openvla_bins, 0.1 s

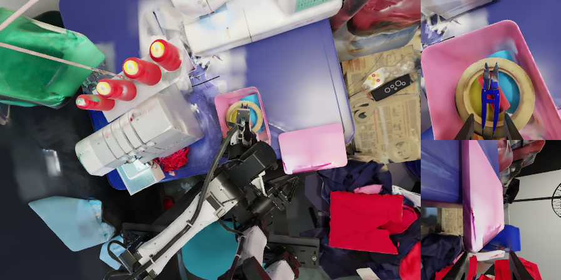R 247 119 799, 75 -67 0, 8 9 -99, 43. L 88 -31 737, 14 -66 74, 99 8 -12, 31. Camera 839, -24 10 -97

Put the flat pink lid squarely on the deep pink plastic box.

128 128 128 128 128 128 122 128 128 126 128 128 128 85
